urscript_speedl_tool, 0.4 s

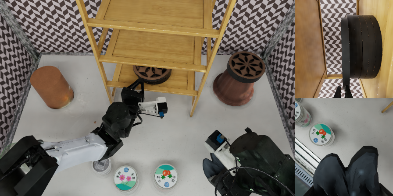R 182 566 117, -28 91 32, 75 0 66, 73. L -31 601 416, 30 0 95, -2 100 1, 7. Camera 830, -1 86 51, 100 1 0

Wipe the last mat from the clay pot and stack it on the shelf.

speedl(in_tool([0.000, 0.000, 0.000, 0.00, 0.00, 0.00]), a=5) # right
rq_move(168) # right
speedl(in_tool([0.001, 0.003, 0.029, 0.01, 0.01, 0.01]), a=5) # left
rq_move(239) # left
